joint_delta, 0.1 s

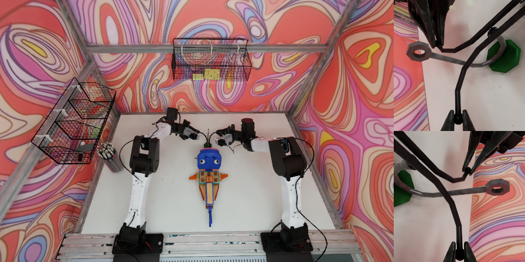R joints 13 133 81 24 -42 -93, 536 -65 70, 49 80 -34, 41 13 90, 10. L joints -12 143 114 -24 52 107, 542 56 68, 20 -85 -49, -58 30 -75, 10. Camera -116 69 891, 63 -1 -78, -1 -100 0

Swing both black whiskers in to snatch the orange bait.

R493473462560548516494 L512449424592471446494
